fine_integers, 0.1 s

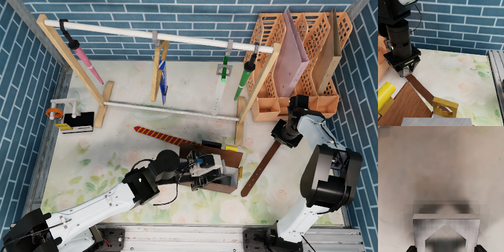R 377 -387 21, 8 -7 -99, -59 -81 1, 41. L 204 -108 242, 16 -96 -23, -99 -16 2, 41. Camera 53 -17 922, 38 0 -92, 1 -100 0
37719,-38654,2093,29452,-9631,1465,4089,20382,-10805,24210,15189,-12669,11825,4127

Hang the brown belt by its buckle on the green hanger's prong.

37832,-38591,7986,29040,-9015,3388,0,20692,-8867,20341,16891,-14292,10521,0
